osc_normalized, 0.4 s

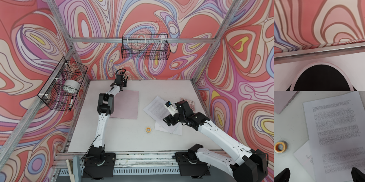R 240 -167 146, 48 33 -82, 56 -83 0, 88. L 692 193 32, 80 -12 -59, -14 -99 1, 59. Camera -115 72 873, 63 -2 -78, -2 -100 1

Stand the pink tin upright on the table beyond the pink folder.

[0.000, 0.000, 0.000, 0.000, 0.000, 0.000, -0.83, -0.001, -0.002, -0.030, 0.003, -0.002, 0.006, -0.12]
